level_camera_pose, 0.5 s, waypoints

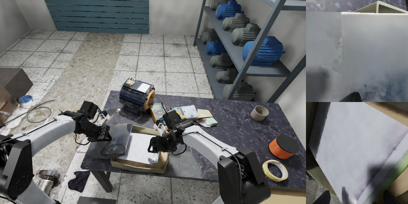R 29 709 343, -51 86 5, 83 48 28, 69. L -198 716 401, 49 86 13, 87 -47 -14, 0. Camera 801, 2 74 67, 100 -2 0
R507677336449586505583548528069 L450679350549586513587453486000

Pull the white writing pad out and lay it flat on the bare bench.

R504668337431572512567557547058 L450684347545589507589455489000
